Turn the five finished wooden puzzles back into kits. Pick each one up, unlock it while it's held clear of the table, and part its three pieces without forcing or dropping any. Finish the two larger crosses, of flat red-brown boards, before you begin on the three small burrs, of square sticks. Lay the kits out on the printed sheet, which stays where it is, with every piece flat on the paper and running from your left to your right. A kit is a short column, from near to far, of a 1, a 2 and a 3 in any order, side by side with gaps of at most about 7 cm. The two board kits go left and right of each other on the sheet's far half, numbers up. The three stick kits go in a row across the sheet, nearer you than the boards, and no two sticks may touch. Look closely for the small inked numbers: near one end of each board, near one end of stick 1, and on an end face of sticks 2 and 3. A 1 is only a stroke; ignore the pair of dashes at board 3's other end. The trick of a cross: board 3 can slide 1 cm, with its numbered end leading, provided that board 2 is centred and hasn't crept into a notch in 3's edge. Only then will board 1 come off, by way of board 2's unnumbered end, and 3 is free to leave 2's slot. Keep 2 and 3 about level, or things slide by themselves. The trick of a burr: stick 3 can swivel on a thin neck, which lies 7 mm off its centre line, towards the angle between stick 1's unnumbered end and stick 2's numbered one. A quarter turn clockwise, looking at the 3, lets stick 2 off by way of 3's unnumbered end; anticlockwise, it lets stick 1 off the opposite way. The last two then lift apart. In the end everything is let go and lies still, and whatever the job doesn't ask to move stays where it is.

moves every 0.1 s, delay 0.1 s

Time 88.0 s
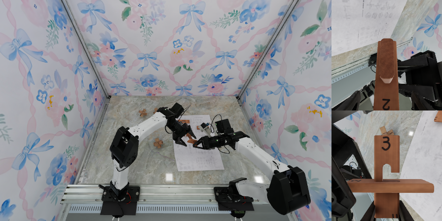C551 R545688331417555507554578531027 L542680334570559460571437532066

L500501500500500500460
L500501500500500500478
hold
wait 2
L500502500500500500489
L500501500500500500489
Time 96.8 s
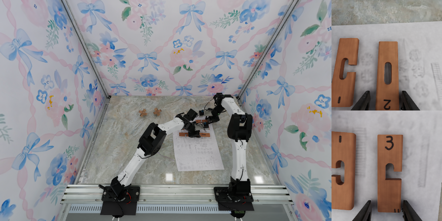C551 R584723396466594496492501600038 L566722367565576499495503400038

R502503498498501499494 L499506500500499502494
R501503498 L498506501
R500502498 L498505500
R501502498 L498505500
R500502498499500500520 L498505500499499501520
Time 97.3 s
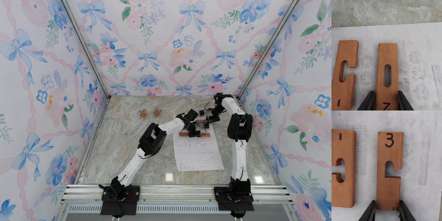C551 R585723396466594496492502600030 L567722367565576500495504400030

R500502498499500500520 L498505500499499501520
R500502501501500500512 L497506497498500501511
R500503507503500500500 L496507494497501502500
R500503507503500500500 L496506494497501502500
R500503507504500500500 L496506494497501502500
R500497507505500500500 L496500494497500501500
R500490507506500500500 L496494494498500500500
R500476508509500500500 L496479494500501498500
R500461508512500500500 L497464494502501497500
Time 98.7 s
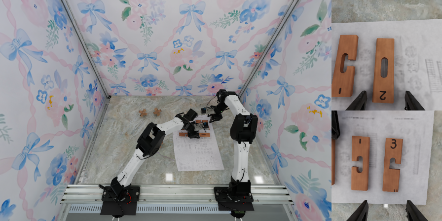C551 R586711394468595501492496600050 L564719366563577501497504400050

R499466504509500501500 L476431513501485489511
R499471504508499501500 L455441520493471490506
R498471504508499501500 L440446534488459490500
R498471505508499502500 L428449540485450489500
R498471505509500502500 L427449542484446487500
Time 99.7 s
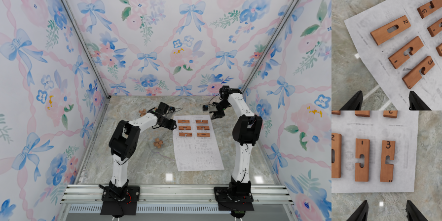C551 R586702395468594508493490599050 L516709379551582525580465450060

R498500503 L425459536489443482500
R499501502 L422462533489442481500
R499501502 L421463531490442481500
R499502502 L422465529491442481500
R500502501 L423466528492443481500
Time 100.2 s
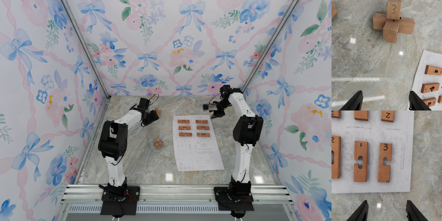C551 R586701395466594509492487599050 L485708392539584538583450525060

R500503500 L438468528496452484500
R500503500 L452470530500460486500
R500503500 L474474527504474490500
R500504500 L488482521505485494500
R500504499 L495481517507492496500
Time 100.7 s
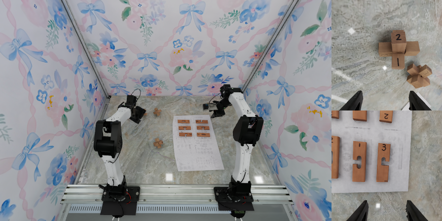C551 R586700396466594510492486599050 L465708399528586544551448569060

R500505499 L496474517509495498500
R500505499 L497469517511497498500
R500504499 L496468517511498499500
R500504499 L497468517511498499500
R500504499 L497468517511498499500
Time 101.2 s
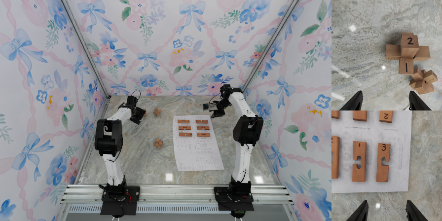C551 R586700396466594510492486599050 L464710399527586542547450572060

R500503499 L497470515511498499500
L497476510508499500500
L497480506506499500500
L498486503504500500500
L499492501
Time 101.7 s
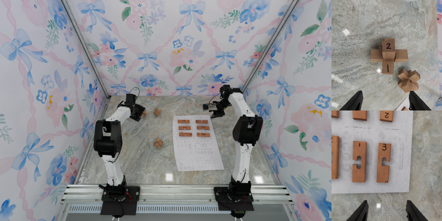C551 R586701396466594510492487599050 L464703403527582550545443569060

hold
L500502499
L501502499
L501502499
L501502499
L501502499
L501502499
L501502499
L501502499
L501502499
L501502499
L500502499
L500502499
L501502499
L500505501
L499509503501502500500
L500516508502503499500
L500524513502503499500
L502532515
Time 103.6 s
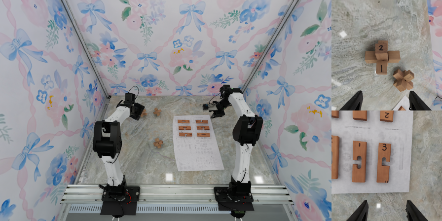C551 R586701396466594509492487599050 L463702405528580553546441566060

L504536515
L505528513
L506518513
L505508511503502499500
L505504509503502499500
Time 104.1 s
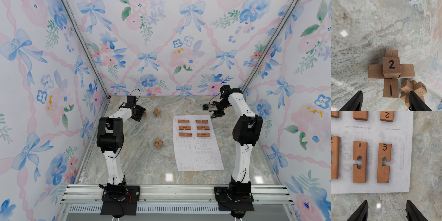C551 R586701396466594509492487599050 L464711408528581551546442567060

L505505505
L505506504
L504507503
L504507503
L503507502
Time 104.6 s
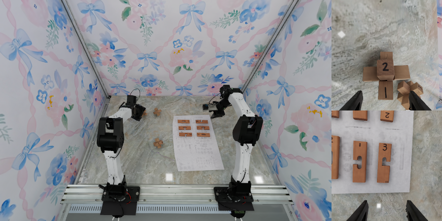C551 R586701396466594509492487599050 L464711409529580553546440566060

L503505501
L502502501
hold
hold
hold
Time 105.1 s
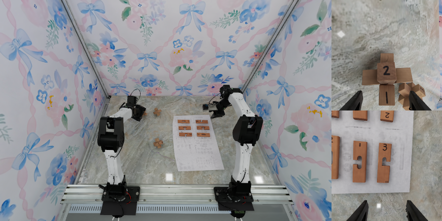C551 R586701396466594509492487599050 L464712410530580553546440565060

hold
L502501499500499501500
L504501499
L504501499
L503501498
L501501498
L499501498
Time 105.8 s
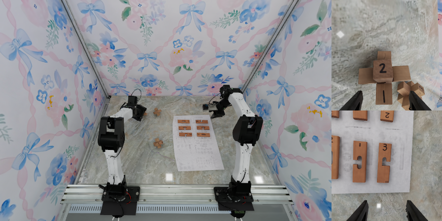C551 R586701396466594509492488599050 L466712410530579553547439564060

L499501498
L499501498
L499501498
L499501498
L499501498
L499501498
L500501498
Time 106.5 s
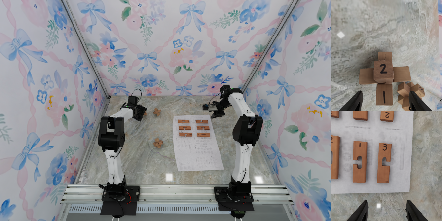C551 R586701396466594509492488599050 L465712410529580553546440565060

L500501498
L500501498
hold
hold
hold
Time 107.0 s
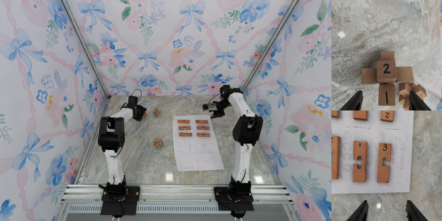C551 R586701396466594509492488599050 L465713410529580553546440566060

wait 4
L500498500
hold
hold
hold
L500498500
L500498500
L500498500
R496496498499507502490 L500498501501500500460
R491492496497514505490 L500498501501500500460
R481482492493529512494 L500498501501500500467
R472466492493542519500 L500498500501500500487
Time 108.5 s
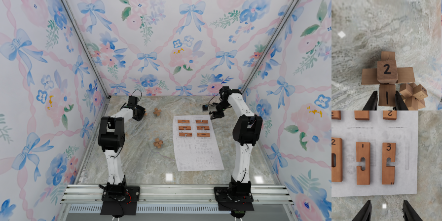C551 R585704393466594506500494600041 L465713409529580553546440566020

R463451492490551525500 L500495500501500500491
R457444493487556528500 L500492500502500500492
R454445495482557531500 L500485501503500500492
R454451492477557533500 L500479501504500500490
R454454491472555535500 L501472501504501500490
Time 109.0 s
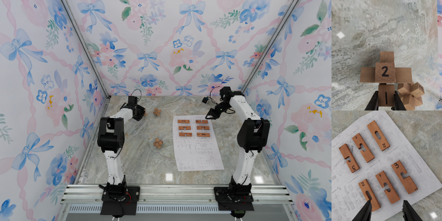C551 R574693386450585514556520580041 L465711409529579554546439565018

R455453490469553536500 L502467500505501500490
R456450491467549535500 L508466497504503500490
R456449492465545535500 L513464496504506501490
R458456495470537531500 L523466492503510502490
R461465497474529526500 L530467490503513502490
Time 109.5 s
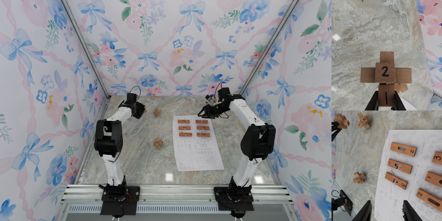C551 R559682379432571518573567516041 L467700408530576557547436561018

R469474502484519519500 L537470487503516503490
R476480506493512513500 L540472484503518503490
R486482507500506509500 L542474483503520503490
R491481507504503506500 L542474483503520503490
R494479507506501505500 L542475483503520503490
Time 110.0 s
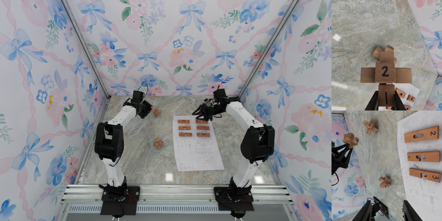C551 R550680378425564517562577483041 L481692401538576553560437549018

R495480506507500504500 L543475482503521503490
R494480505508500504500 L544477481503521503490
R495480505508499504500 L544478480504521503490
R495482504508499503500 L543481480504521502490
R496486502506499502500 L543482480504521502490
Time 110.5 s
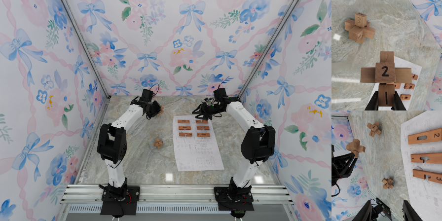C551 R549678379424562520559579484041 L499686393546577544573439531018

R498492502503499501500 L544482481504521502490
R499497501 L545484481504522502490
L546489480504522502490
L545497480503522502490
L545505481502521502490
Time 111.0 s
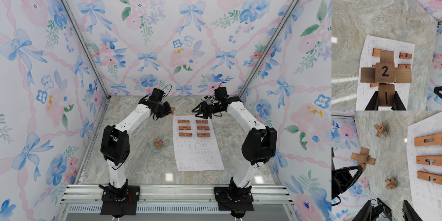C551 R548675379423559522558580487041 L516679384555575536579439507018

R501502501 L545508482501521503490
R501503500 L541510484501519503490
R501504500 L536509486501518502490
R501505500 L526509490500514501490
R501505500 L520508495500511501490
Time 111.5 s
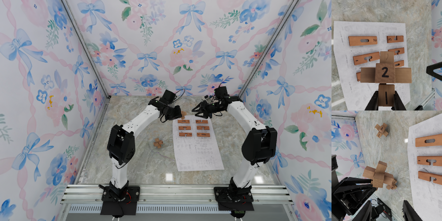C551 R548674379422559522558580488041 L531679376560576525580441486018

R500504501 L513508499499507501490
R500504501 L509508500499505501490
R500504501 L507507501499504500490
R500504501 L506507501499503500490
R500503501 L507507501498503500490
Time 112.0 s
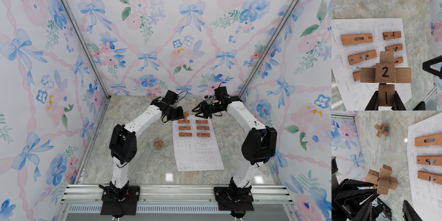C551 R548674379423560521558580488041 L533679375561576523579442482018

L506507502498503500490
L506507501
L504505500
L502501499
hold
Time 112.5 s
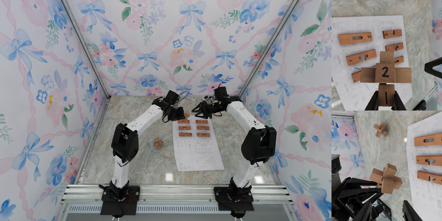C551 R548675379423560521558580487041 L534681375561577520579442481018

hold
hold
hold
hold
R498502500497504501523
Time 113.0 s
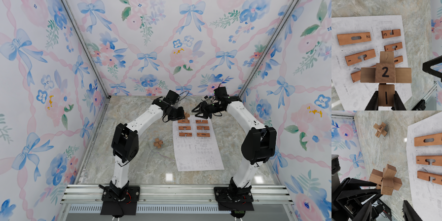C551 R548675379423560521558580487041 L535681375561576520579442480018

R495504500494506502523
R489510501490510504513
R483515501487512505500
R480516502489510504500
R479513505494508502500
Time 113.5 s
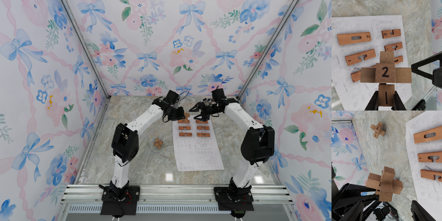C551 R545679379422559521554580476063 L535681375561576520579442480018

R484510507497506501500
R488512507498504500500
R495511505498504500500
R498509503498503500500
R500507501
